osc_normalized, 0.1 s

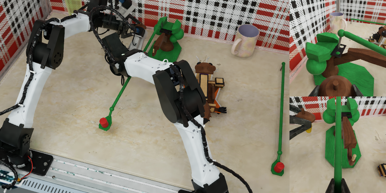R 438 24 140, 87 -16 -47, -18 -98 1, 10. L 589 78 136, 29 -92 -27, -95 -31 2, 45. Camera -397 -216 952, 62 17 -77, 27 -96 0

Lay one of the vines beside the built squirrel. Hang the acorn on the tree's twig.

[0.001, -0.003, -0.006, 0.000, 0.000, 0.000, 1.00, 0.000, 0.000, 0.000, 0.000, 0.000, 0.000, 1.00]
